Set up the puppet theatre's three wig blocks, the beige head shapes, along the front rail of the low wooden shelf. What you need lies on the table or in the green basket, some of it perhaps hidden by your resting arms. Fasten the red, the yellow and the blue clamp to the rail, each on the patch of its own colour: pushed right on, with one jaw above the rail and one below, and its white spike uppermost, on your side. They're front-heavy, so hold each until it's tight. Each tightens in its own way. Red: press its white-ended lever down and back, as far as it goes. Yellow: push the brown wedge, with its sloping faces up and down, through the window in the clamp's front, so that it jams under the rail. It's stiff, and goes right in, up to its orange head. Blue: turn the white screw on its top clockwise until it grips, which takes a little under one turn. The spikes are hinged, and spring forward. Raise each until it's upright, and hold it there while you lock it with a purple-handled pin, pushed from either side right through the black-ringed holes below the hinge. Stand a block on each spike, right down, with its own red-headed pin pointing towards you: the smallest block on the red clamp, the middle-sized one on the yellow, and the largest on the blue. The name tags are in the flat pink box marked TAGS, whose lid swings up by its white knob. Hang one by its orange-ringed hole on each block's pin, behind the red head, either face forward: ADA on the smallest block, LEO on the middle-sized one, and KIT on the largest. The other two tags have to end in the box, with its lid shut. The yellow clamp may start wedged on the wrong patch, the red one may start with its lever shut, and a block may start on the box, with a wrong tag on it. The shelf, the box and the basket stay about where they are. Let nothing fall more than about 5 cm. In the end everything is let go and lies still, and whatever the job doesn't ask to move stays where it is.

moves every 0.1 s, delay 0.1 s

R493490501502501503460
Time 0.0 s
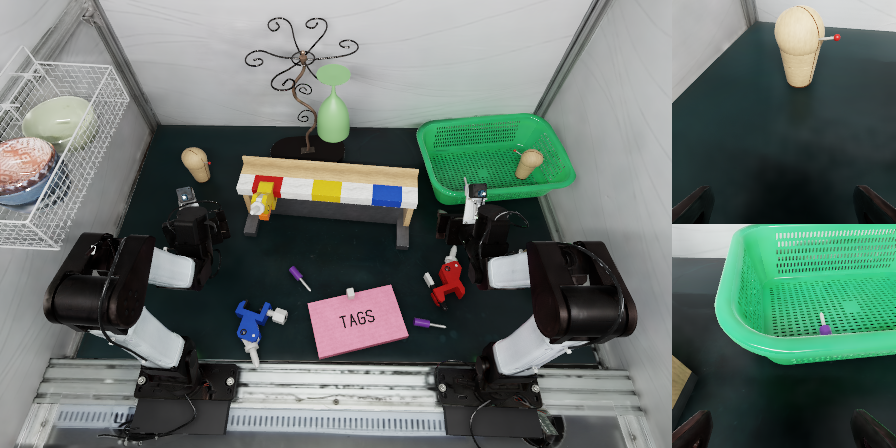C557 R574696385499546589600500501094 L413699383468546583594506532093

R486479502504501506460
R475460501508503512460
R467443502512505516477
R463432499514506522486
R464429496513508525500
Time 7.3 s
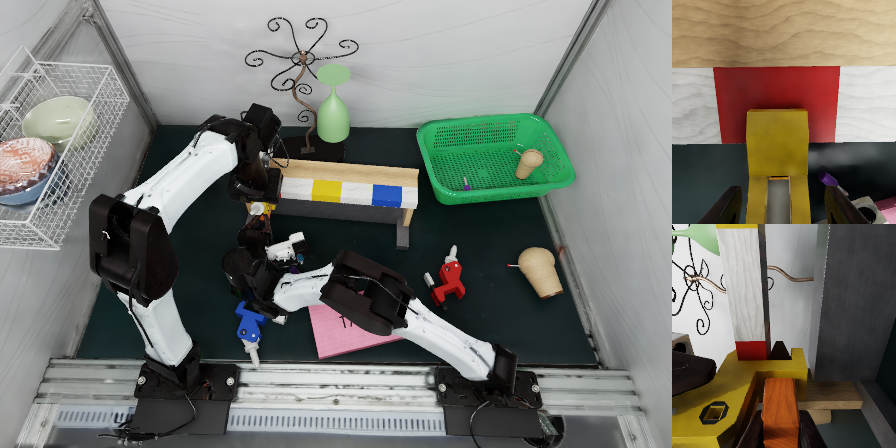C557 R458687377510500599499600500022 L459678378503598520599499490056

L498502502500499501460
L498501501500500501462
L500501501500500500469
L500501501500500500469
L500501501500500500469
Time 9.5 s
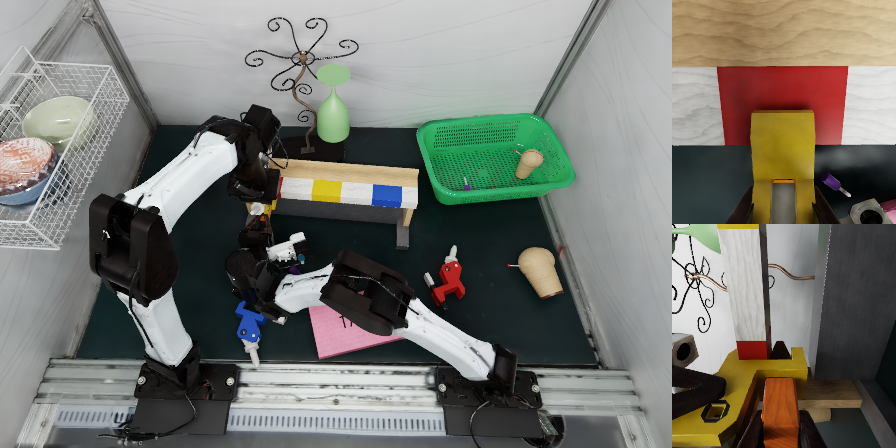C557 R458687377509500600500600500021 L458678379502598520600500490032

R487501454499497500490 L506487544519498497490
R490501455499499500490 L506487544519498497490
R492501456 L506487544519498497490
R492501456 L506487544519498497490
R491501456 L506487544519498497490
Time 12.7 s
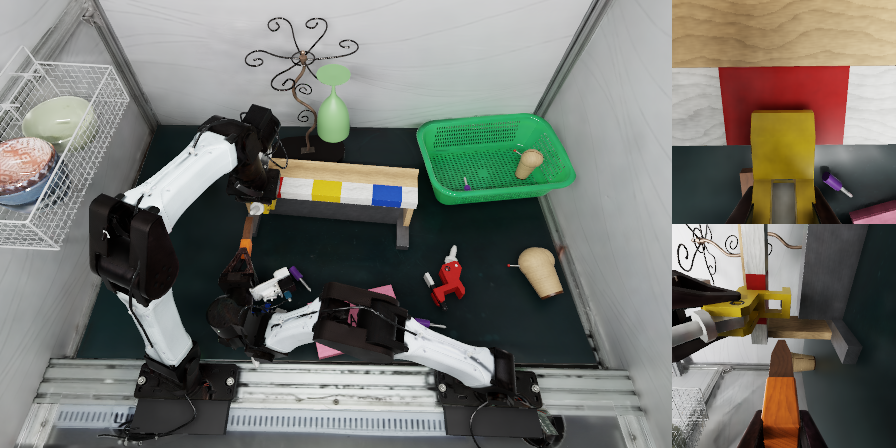C557 R449689353498501600504600500022 L458678379501598520599501490032

R497492493500500504490 L507487544519497496490
R497492493500500504490 L507487544519497496490
R498492494500500504490 L507487544519497496490
R499492496500500504490 L507487544519497496490
R499492499500501503490 L507487544519497496490
R500492500 L507487544519497496490
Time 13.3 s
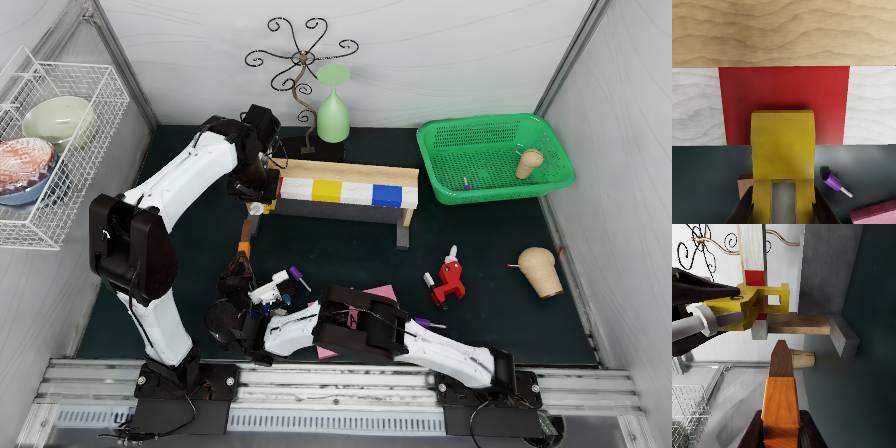C557 R448690351497501600502600499022 L458678379501598520599501490032

R500492501 L507487544519497496490
R500493501 L507487544519498496490
R499493501 L507487544519498497490
R499494501 L507487544519497496490
R500496501 L507487544519497496490
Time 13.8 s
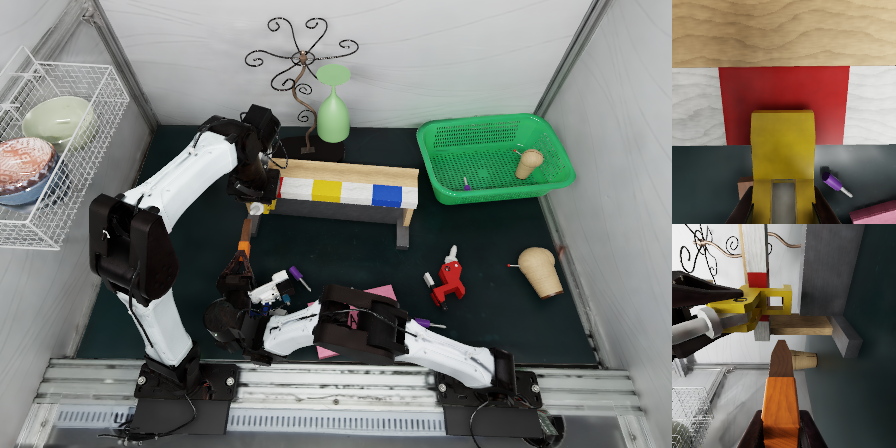C557 R448688351498501600501600499022 L458678379501598520599501490032

L507487544519497496490
L507487544519497496490
R500502500 L507487544519497496490
R500502500 L507487544519497496490
R500502500 L507487544519498496490
R500502500 L507487544519498497490
R500502500 L507487544519497496490
R500502500 L507487544519497496490
R500502500 L507487544519497496490
R500502500 L507487544519497496490
R502502496500498499490 L507487544519497496490
R503501492500497499490 L507487544519497496490
R506501490500496499490 L507487544519498496490
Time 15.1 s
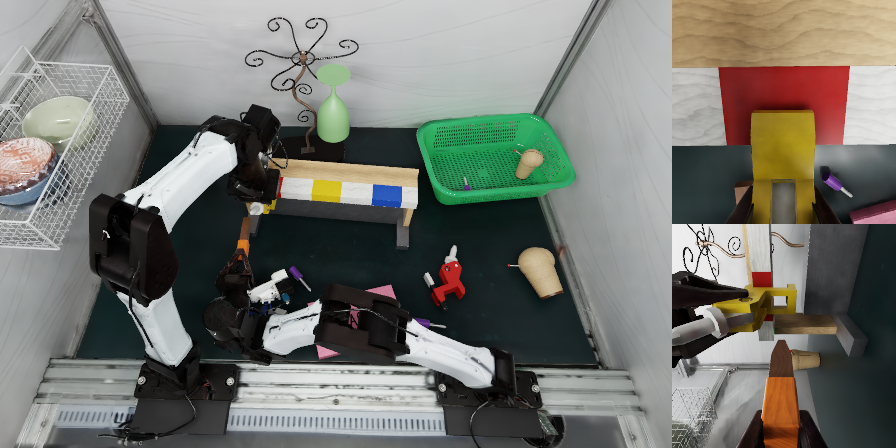C557 R448688351498501600500600500022 L458678379501598520599501490032

R507498488501495501490 L507487544519497496490
R508495487501494502490 L507487544519497496490
R509494487501494502490 L507487544519497496490
R512494487500494502490 L507487544519497497490
R513494487500494502490 L507487544519497496490
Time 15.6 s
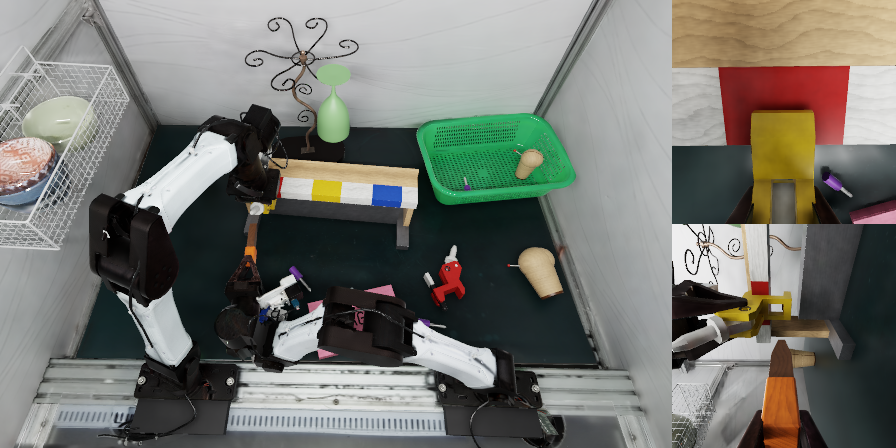C557 R453689348495501600502600500022 L458678379501598520599501490032

R516495486500493502490 L507487544519497496490
R518496486501493503490 L507487544519498497490
R522498488500494503490 L507491533515499497490
R524497490500495504490 L507494523510500498490
R526496492500497504490 L505497511505500499490
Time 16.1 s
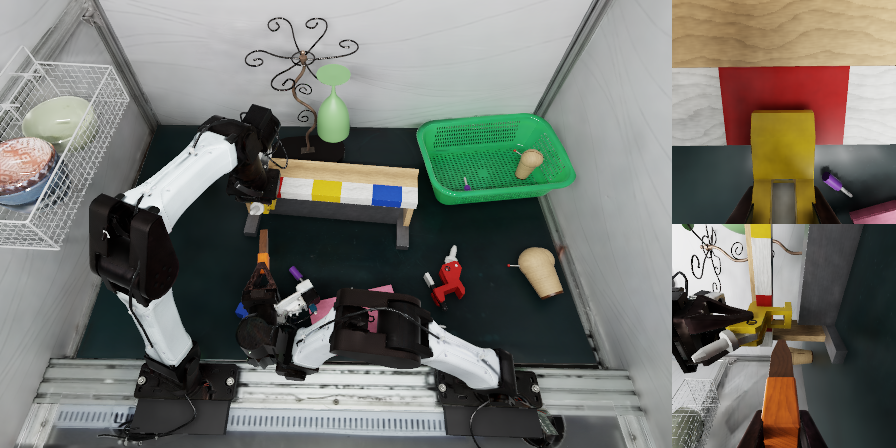C557 R461688343489501599504600499022 L458678379501598520599501490032

R527495493500497505490 L503500500500501500490
R528497494500498504490 L502497490
R530498494500498504490 L501495480
R529498495500498504490 L511493470
R530498495500498504490 L521491462
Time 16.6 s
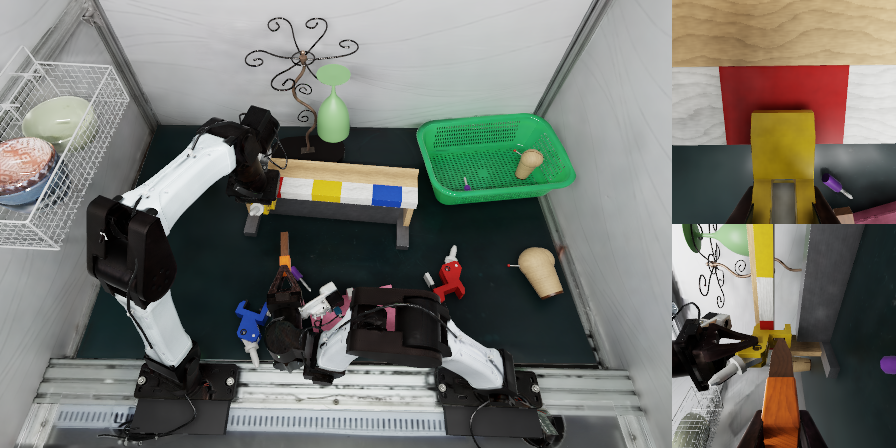C557 R474687341489501599504600499022 L458678378502598522599500490032

R521498496500499504490 L522490464
R518498496500499504490 L529489473
R517498496500499504490 L532487483499497499490
R521500496 L540484492501496498490
R516499497 L534485498502496499490
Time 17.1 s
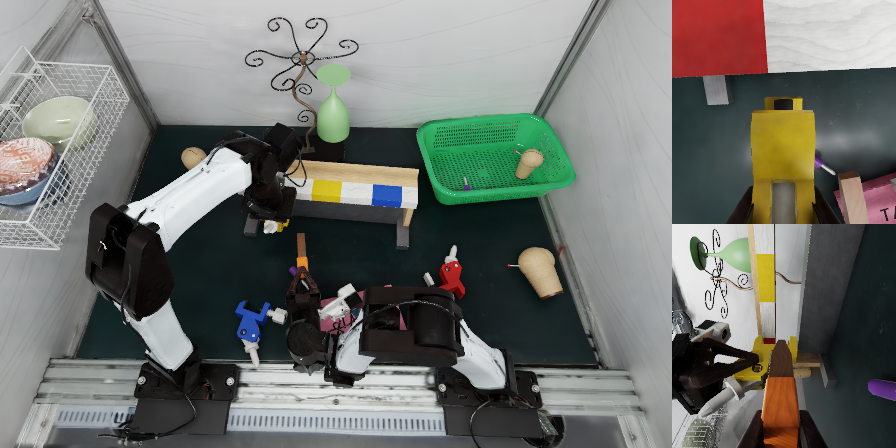C557 R482687340489501599502600499022 L468679367501598518599501486032

R515499498 L533488498502496499490
R514499498 L528489496501496500490
R516500499500500502490 L528488495502496501490
R514500499 L527488496503497500490
R511500500 L520488496503497501490
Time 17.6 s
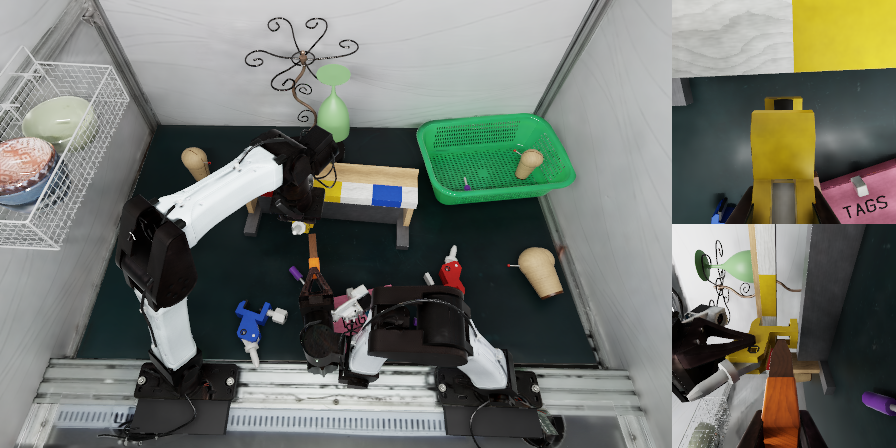C557 R488686340489501599501600499022 L483678366503599517599500486032

R512501500 L514488497502496501490
R512501500 L511488498503497501490
R512501500 L509489498503497501490
R511500500 L508489497503498501490
R510500500 L508489498503498501490
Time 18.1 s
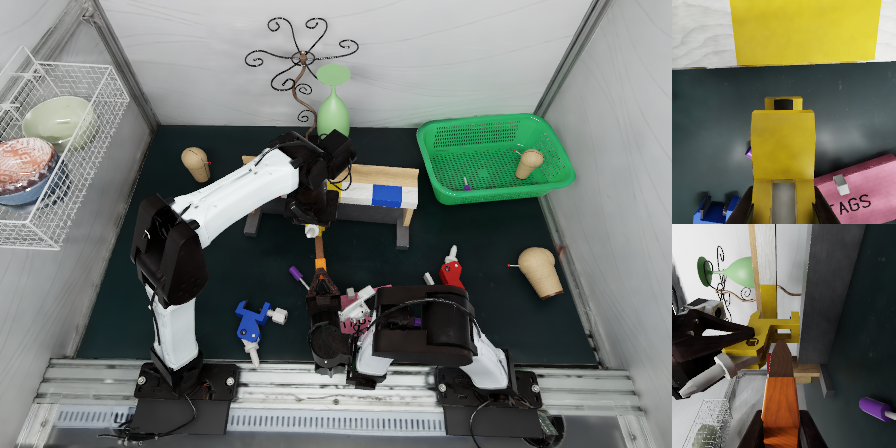C557 R492686339489501599501600500022 L489678364503599517599500487032

R510501500 L509488498503498501490
R510501500 L509488498503498501490
R508502500 L506488499503498500490
R506501500 L502489499503498501490
R504501500 L500489500503498501490
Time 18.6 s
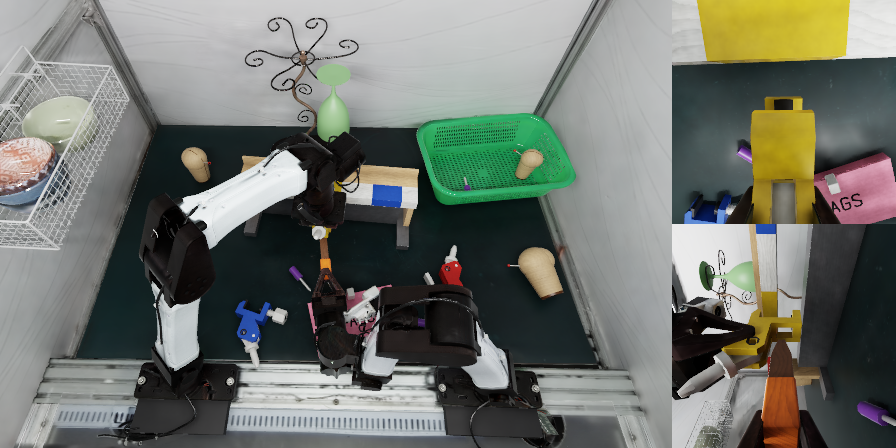C557 R494686339489500599500600500022 L492678363502599516599500487032

R504501500 L500489500503498501490
R504502500 L500489500503498501490
R504502500 L500489500503499501490
R503502500 L500490500503499500490
L500493500
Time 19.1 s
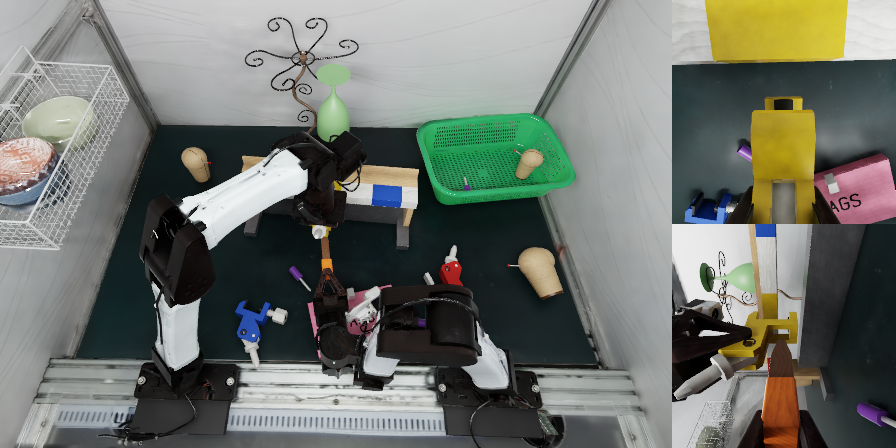C557 R495686339489500599500600500022 L492677363502598518599500488032

L499495500
L499495500
L500496500
L500496500
L500496500
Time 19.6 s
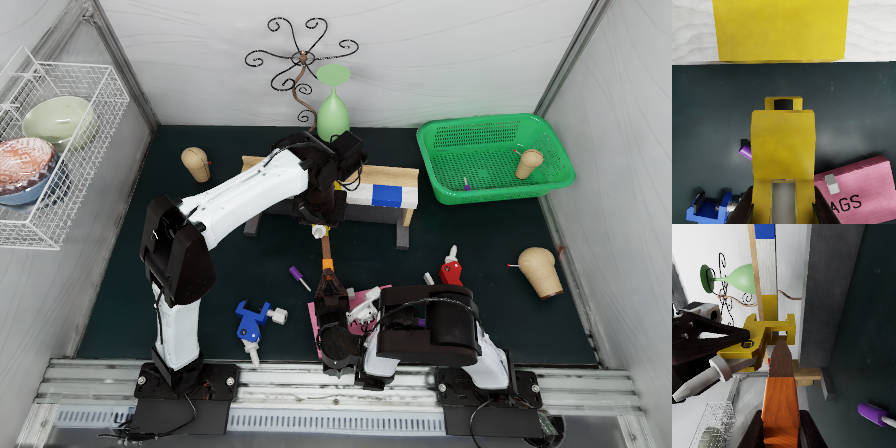C557 R495686339489500599499600500022 L492676363501598519599501489032

L501496500
L500496500
L500497500
L500497500
L500497500
L500497500
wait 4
